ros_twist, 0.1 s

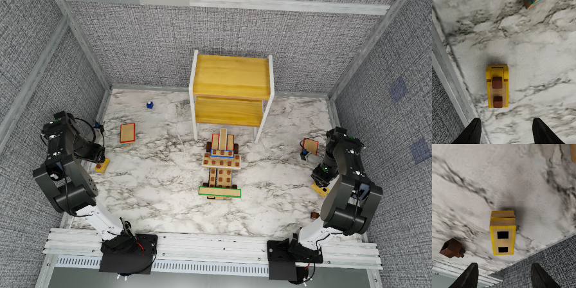R 256 -424 91, -15 -18 -97, 70 -72 2, 53. L 300 478 95, 6 -5 -100, -21 -98 4, 52. Camera -91 0 981, 48 0 -88, 4 -100 2

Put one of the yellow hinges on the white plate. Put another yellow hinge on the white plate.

right_twist: {linear: {x: 0.000, y: 0.000, z: 0.000}, angular: {x: -0.01, y: 0.00, z: -0.03}}
right_gripper: {position: 0.053}
left_twist: {linear: {x: 0.003, y: 0.002, z: 0.004}, angular: {x: 0.00, y: 0.00, z: 0.00}}
left_gripper: {position: 0.054}
